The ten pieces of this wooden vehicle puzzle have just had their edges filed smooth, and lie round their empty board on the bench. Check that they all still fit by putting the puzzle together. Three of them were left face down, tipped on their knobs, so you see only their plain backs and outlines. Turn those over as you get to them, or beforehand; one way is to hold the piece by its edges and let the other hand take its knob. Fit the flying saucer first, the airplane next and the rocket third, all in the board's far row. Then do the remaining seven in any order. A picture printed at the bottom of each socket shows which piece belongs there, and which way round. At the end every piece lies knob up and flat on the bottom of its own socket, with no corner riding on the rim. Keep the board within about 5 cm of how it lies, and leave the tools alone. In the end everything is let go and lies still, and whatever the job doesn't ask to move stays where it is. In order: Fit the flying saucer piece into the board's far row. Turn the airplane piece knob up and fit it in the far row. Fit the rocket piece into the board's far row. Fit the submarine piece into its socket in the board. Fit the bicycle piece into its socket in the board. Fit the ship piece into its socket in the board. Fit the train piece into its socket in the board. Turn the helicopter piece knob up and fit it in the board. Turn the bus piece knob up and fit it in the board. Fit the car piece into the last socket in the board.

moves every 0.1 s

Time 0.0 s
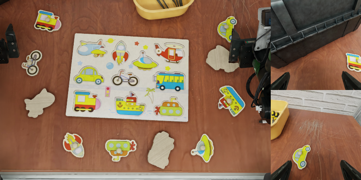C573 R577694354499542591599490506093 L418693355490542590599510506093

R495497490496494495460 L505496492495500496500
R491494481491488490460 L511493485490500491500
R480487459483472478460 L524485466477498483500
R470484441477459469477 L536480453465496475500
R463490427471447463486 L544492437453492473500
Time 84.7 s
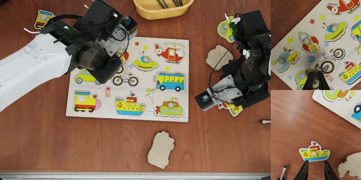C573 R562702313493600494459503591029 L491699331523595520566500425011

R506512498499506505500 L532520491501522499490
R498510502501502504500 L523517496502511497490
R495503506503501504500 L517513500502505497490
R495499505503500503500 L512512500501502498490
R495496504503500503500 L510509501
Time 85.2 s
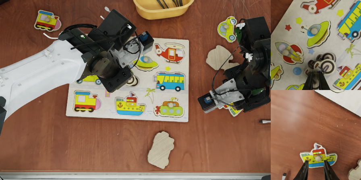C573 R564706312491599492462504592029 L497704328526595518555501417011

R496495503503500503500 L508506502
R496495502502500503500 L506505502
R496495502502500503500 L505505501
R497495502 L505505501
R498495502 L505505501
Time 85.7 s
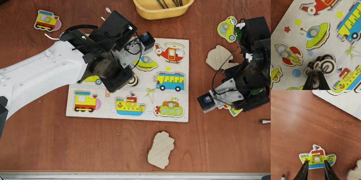C573 R563706312489599493462503592029 L497705328526595518555501417011

R499495502 L504504501
R499496502 L504502500
R499497501 L503499501
L502499501
hold
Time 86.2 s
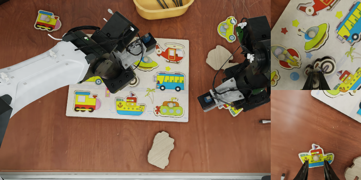C573 R563705312488599494462501592029 L498706328527595518555500416011

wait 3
R500504500 L501499501
R501508500 L502500501
R501512500501500500500 L502500501
R501515499 L503499501
R501512500 L503498501
R501508501 L502499501
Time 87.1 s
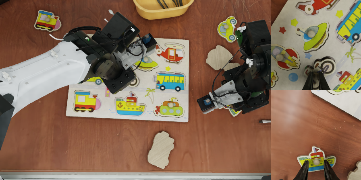C573 R563708312488599496462499592029 L498706328526595517555500416011

R501506501 L502499501
R501506499 L501500500
R502506498
R502505498
R502505498
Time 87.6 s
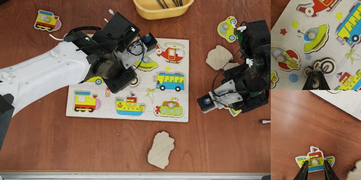C573 R563708313488599497462498592029 L499706328527595518555500417011

R501504498
R500503499
hold
hold
hold
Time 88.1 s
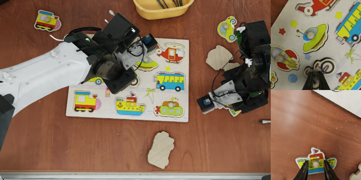C573 R563709313488599495462500592029 L499707328527595517555500416011

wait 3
L500500501
L501500502
L501502501
L501503501
L501505501
L500506501
L500506501
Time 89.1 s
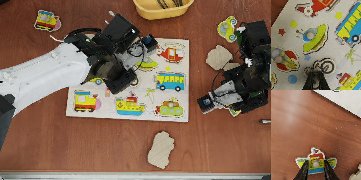C573 R563709312488599495462500592029 L499707328527594518555500416011

L500506501
L499505500
L499505500
L499504500
L499504500
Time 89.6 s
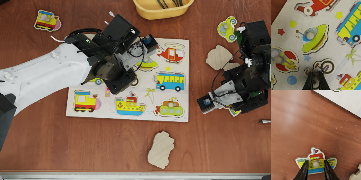C573 R563709312488599495462500592029 L499707328527594518555500416011

L499503500
L500502501
L500502500
L499502500
L499502500
L499502500
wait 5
R501500500501500500471
R501499500501500500471 L499502500
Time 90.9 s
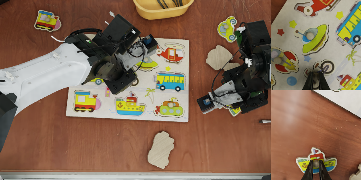C573 R563709313488599495462500592012 L499708328527594518555500416011

R500500500501499500489 L499502500500500500520
R500500499501499500490 L499502500499500500520
R500500499500500500490 L499501499500500500516
R501499499500500500490
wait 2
R499485505507500501490
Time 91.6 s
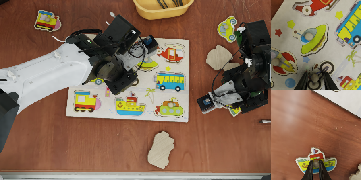C573 R563709313488599496462500592011 L500708328528595517555499416029

R498471511514500503490
R497458515520500504490 L501486502503500498500
R497454515522500504490 L503474504505500496500
R495467509513503503490 L504462505508500493500
R493480504505506502490 L506451507510500491500
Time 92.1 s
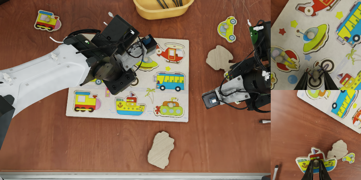C573 R562695317484597519463476590011 L499706328528594520555501416029

R479489501495523503490 L504453509509499491500
R464487503490539505490 L501462511506498493500
R451486505488556506490 L483472520503494496500
R447489505487569506490 L468474531502489497500
R447494503487577505490 L453472544503485496500
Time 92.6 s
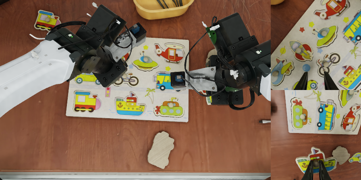C573 R546692316487598513506488599011 L491700333528593525562502422029

R446496503487582504490 L449469549504484495500
R443499504490585503490 L449471550505484494500
R439501505492588503490 L450475550505485494500
R436505504495590502490 L451482549504486495500
R435509504497593502490 L451490549504486495500
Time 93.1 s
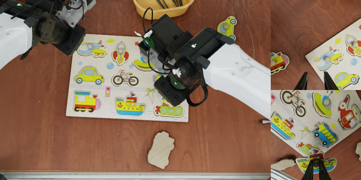C573 R525693315495600508577499563011 L467697352521592533581502441029

R435513504500592502490 L451500548503486496500
R435516503502590502490 L451506548502486496500
R447521500503574501490 L463506544504489496500
R459524497504558501490 L474505539506492496500
R476523495503539500490 L490501527507497496500
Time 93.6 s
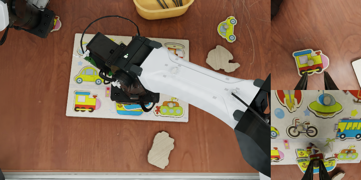C573 R505701312503600507600497491011 L448706363514594532591501458029

R487518498504524501490 L499498521507500496500
R491512504505514501490 L504492518507501496500
R493512504504508500490 L504490515506501496500
R495510504503505500490 L503490513505501496500
R496508504502503499490 L503491511504501497500
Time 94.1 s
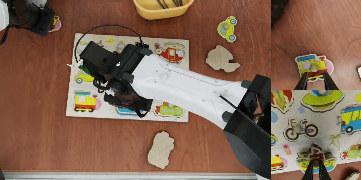C573 R503704311503600508597499476011 L448707366515592535591501458029

R497507503502502499490 L502491511504501497500
R497506504 L502491510504501497500
R497506504 L502491510504501497500
R498506503 L502491509504501498500
R498505503 L502493507503501499500
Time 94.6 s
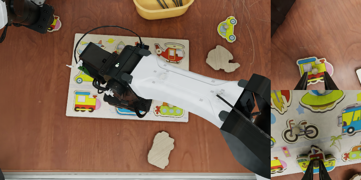C573 R503705312504600509597499475011 L448706367518591537591500458029

R498502502 L501496504
R498500502 L500498501
R499499502
R499499501
hold
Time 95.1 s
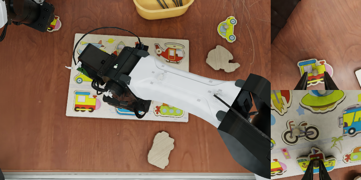C573 R502706312504599510597499474011 L448705368518591538590500457029

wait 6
R500500499 L499504500
R500502498500501500490 L499508500500500499500
R500503496 L499512500
R501504495 L499516500499500498500
R502504496 L500517497
R504504497 L500515495
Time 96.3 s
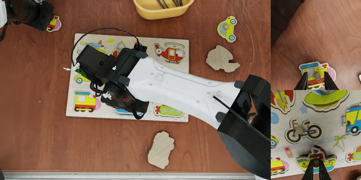C573 R501706312503599511597500474011 L448706370519590540591500458029

R505504497 L501511494
R505504497 L501509495
R505504496 L501509495
R505503497 L501510494
R503501498 L500509495
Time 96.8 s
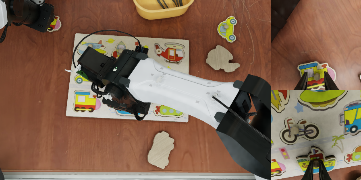C573 R502707311504599510596499473011 L448707369520590539591499458029

L500507496
L500503499
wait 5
R499498501
hold
hold
R499499501
R499501500
R499502500
R499504500
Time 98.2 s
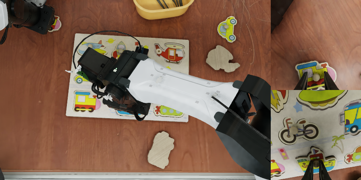C573 R502707311504599510596499473011 L448709368520590538590498457029

R500505500
R500506500
R500505500
R500504500
R501503500
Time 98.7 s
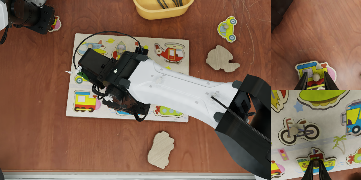C573 R502708311504599510596499473011 L448709368520590538590498457029

R501503500
R501504500
R501503500
R501503499
R501503499
R501503499
R501503500
R501502500
R501502500
R501502500
R501502500
R501502500
R500502500
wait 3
R500501500499500499520 L500499500500500500470
R500501500499500499520 L500500500500500500470
R500501500500500499516 L500500500500500500489
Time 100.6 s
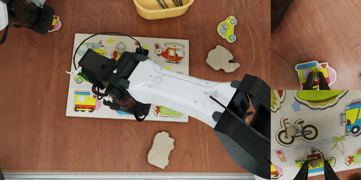C573 R503709311505599510596498473029 L448709368520590538590498457011

L500500500500500500490
L500500500500500500490
L500500500500500500490
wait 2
R496487502502500504500 L500487502504500500490
R493474504504500508500 L500474505507500499490
R491461505506500511500 L501462506510500499490
R490449506508500514500 L501451508513500499490
R495449507508496511540 L503453502511499499490
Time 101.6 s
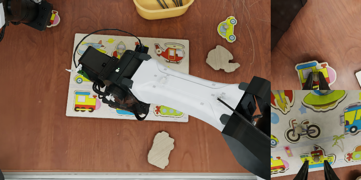C573 R501704312500599513596503473039 L448702370520588543590500457011

R502456507506492507540 L505464494507499499490
R522467513505473497540 L515475469500497500490
R541471520505456489524 L524481447495495500490
R558471527505440484515 L533483429494493500490
R568473529504430480500 L536482425495491500490
